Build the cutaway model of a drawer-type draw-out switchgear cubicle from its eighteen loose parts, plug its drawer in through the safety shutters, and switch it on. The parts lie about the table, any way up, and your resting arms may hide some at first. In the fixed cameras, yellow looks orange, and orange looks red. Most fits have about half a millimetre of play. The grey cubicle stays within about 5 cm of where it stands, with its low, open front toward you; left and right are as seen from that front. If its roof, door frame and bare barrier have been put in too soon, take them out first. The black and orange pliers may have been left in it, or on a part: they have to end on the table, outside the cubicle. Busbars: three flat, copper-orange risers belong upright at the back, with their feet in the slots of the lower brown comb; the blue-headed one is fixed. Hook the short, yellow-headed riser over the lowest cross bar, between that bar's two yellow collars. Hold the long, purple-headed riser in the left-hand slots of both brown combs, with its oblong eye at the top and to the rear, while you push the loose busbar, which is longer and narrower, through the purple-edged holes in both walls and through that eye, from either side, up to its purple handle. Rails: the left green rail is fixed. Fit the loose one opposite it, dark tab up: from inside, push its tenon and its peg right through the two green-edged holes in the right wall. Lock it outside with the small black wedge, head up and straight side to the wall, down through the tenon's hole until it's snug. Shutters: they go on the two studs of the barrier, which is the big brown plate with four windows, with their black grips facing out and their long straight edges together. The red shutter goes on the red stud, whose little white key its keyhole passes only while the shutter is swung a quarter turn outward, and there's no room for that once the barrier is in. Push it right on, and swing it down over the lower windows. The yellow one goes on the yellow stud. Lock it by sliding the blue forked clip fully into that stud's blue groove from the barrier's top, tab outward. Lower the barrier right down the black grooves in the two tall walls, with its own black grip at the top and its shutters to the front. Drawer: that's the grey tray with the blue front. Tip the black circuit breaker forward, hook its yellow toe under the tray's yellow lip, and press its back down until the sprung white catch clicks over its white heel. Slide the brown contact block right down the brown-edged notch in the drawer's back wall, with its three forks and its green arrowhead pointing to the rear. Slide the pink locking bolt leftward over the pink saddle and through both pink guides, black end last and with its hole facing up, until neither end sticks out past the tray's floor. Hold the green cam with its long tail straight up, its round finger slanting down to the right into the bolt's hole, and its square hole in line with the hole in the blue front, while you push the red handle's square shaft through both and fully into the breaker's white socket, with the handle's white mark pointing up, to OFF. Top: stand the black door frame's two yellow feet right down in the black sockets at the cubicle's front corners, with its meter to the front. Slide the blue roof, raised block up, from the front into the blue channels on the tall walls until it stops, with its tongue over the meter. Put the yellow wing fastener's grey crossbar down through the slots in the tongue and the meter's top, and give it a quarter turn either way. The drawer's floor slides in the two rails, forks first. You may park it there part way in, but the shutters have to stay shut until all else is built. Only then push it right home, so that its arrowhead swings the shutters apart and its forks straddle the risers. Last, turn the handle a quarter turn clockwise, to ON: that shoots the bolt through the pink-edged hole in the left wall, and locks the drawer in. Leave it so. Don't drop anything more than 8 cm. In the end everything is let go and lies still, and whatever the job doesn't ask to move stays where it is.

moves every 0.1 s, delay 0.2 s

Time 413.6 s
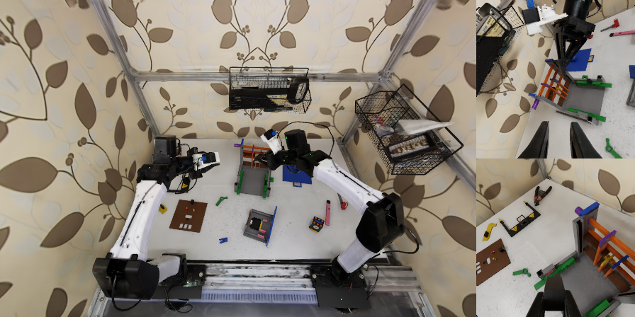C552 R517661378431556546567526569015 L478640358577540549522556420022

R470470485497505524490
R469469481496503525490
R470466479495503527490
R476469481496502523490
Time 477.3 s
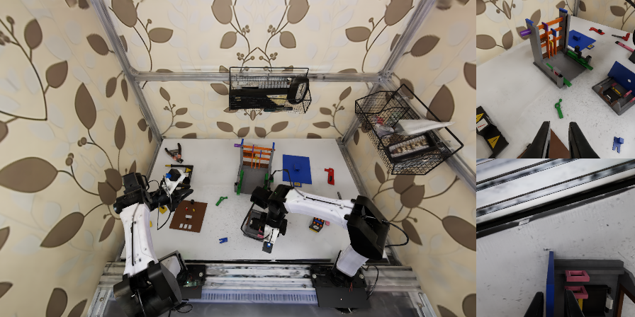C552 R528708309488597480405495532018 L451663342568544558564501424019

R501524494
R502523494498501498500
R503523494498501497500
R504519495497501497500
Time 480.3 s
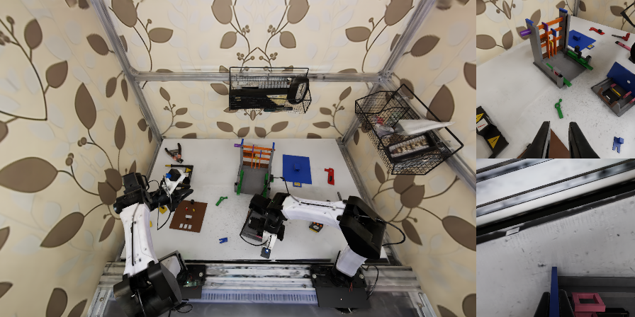C552 R528715306489597480405496532006 L451663342568544558564501424019

R483470510502518498494
R481474512502522497494
R482479512501525496494
R482484513500527495494
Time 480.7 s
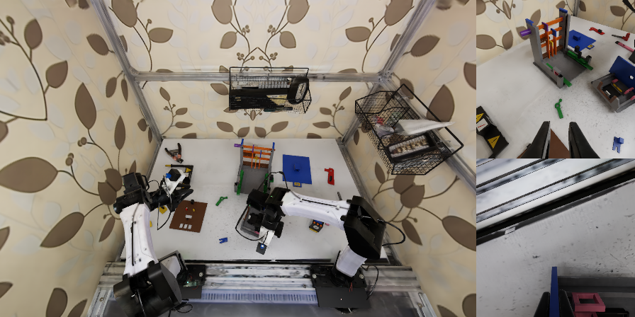C552 R523706309486598484410494544006 L451663342568544558564501424019

R482487513500529494494
R481487513500529495494
R481487512500529496494
R481487513500530497494
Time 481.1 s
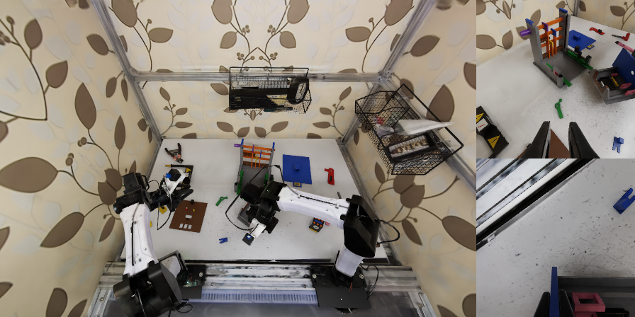C552 R516700314485598489424496565006 L451663342568544558564501424019

R480491513500530497494
R480495513500530498494
R479500513500529499494
R478503514500530499494
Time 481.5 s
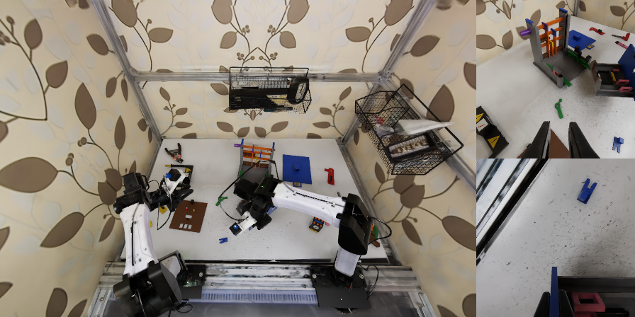C552 R509696317484598494445496583006 L451663342568544558564501424019

R476505515501530500494
R473505517501530502494
R472505517501529503494
R471505518501530504494
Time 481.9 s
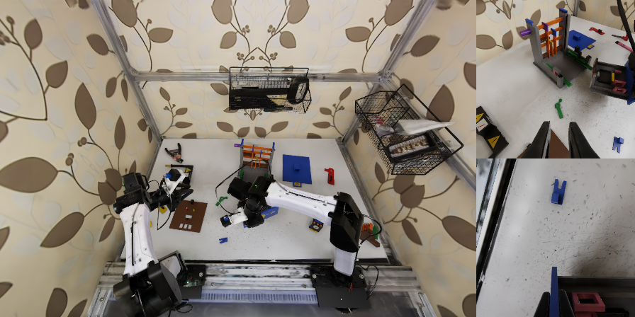C552 R503698320485599497469498595006 L451663342568544558564501424019

R470505518502529505494
R470506517502529505494
R477503514502521505494
R479503515502519505494
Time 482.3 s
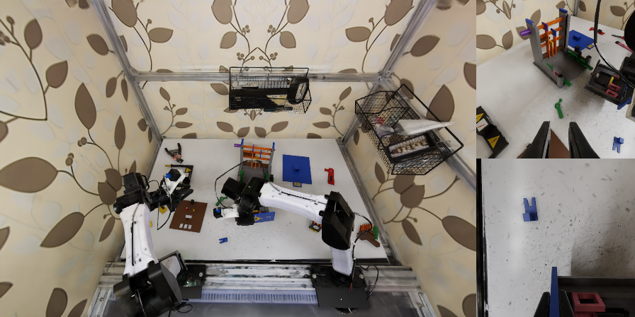C552 R498700324484599501493498600006 L451663342568544558564501424019

R482503515502516505494
R483503515502514504494
R486504516502510504494
R489503516502506503494
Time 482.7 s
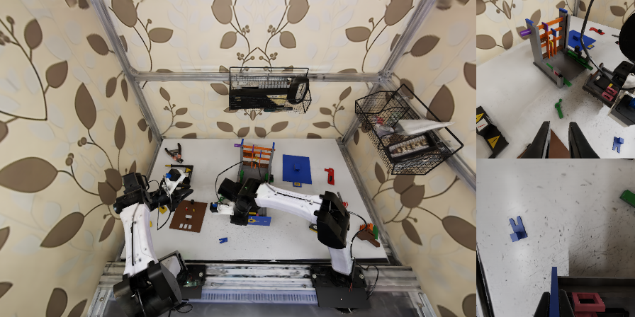C552 R493702326482598503512499599006 L451663342568544558564501424019

R492503517502504503494
R493503518503503503494
R494504519503502503494
R495503519503502502494
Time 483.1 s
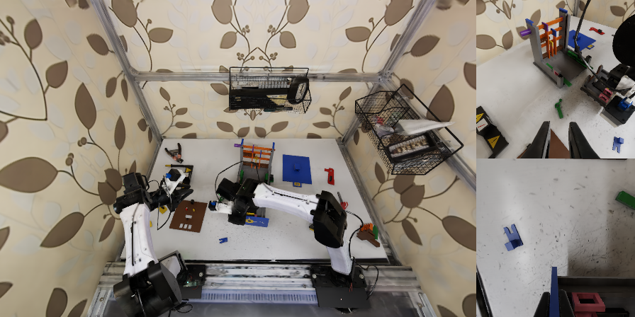C552 R492703327481598504515499599006 L451663342568544558564501424019

R495503516502502502494
R494502513502501502494
R494500511502501502494
R494499511503501502494
